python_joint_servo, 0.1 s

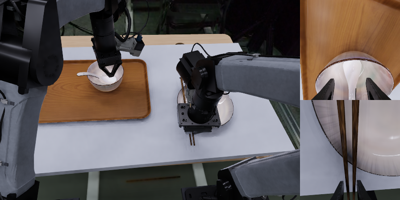R joints 16 77 38 -51 0 21, 184 -177 39, 1 0 -100, -8 -100 0, 22. L joints -24 131 115 -74 0 52, 407 53 74, -1 1 -100, -97 -25 1, 51. Camera -84 -5 564, 59 -10 -80, -10 -99 5
right.servo_j([0.280, 1.347, 0.668, -0.883, 0.004, 0.363])
right.gripper.move(0.022)
left.servo_j([-0.410, 2.295, 2.003, -1.294, 0.004, 0.907])
left.gripper.move(0.051)

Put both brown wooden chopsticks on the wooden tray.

right.servo_j([0.280, 1.347, 0.668, -0.881, 0.004, 0.363])
right.gripper.move(0.004)
left.servo_j([-0.411, 2.300, 1.915, -1.227, 0.012, 0.919])
left.gripper.move(0.052)
